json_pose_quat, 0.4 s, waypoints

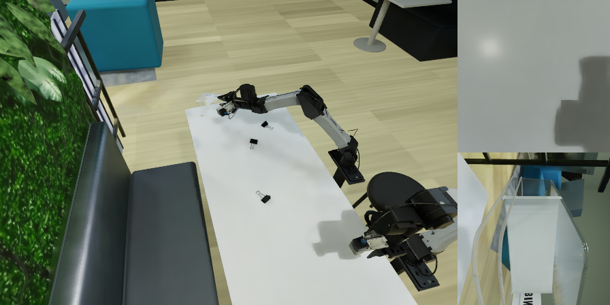R 537 -687 148, 73 -65 -23, 17 -15 97, 41. L 262 226 204, 30 2 -95, 7 -100 0, 26. Camera 727 422 979, -14 -66 -74, -98 22 -1
{"right": {"position": [0.537, -0.687, 0.148], "rotation": [0.568, 0.714, 0.321, 0.254], "gripper": 0.041}, "left": {"position": [0.262, 0.226, 0.204], "rotation": [0.007, -0.988, -0.033, -0.151], "gripper": 0.026}}

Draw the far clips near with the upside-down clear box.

{"right": {"position": [0.546, -0.679, 0.150], "rotation": [0.567, 0.705, 0.334, 0.266], "gripper": 0.000}, "left": {"position": [0.262, 0.225, 0.204], "rotation": [0.003, -0.988, -0.031, -0.151]}}
